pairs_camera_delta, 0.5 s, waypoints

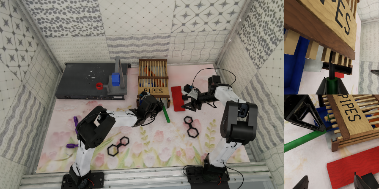R 238 41 961, -72 20 66, 28 -79 55, 67. L 111 61 1002, 59 -23 77, 55 -59 -59, 17. Camera 928, -2 -57 -82

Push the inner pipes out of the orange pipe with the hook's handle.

R: grip=+1 | L: position x=-7 y=+9 z=-9 rotation rx=+1.4 ry=-0.3 rz=-4.5 grip=-17
